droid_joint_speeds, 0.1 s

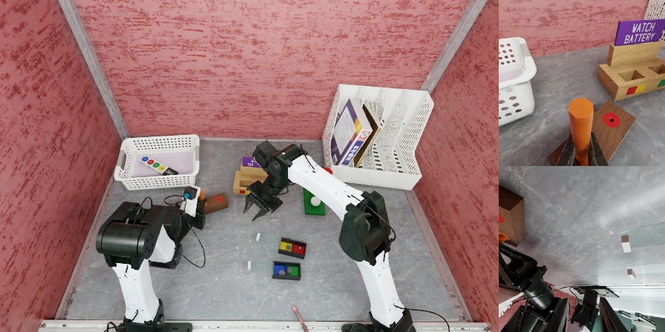R joints 38 128 120 -74 -32 77, 312 49 130, -23 47 -85, -64 -73 -23, 33. L joints -7 110 21 75 16 4, 398 215 63, 89 -38 -24, -39 -92 0, 12. Camera -128 71 884, 64 -2 -77, 0 -100 2

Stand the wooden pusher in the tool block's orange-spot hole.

[0.00, 0.00, 0.00, 0.00, 0.00, 0.00, 0.65, -0.01, 0.04, 0.02, -0.08, -0.01, 0.01, 1.00]
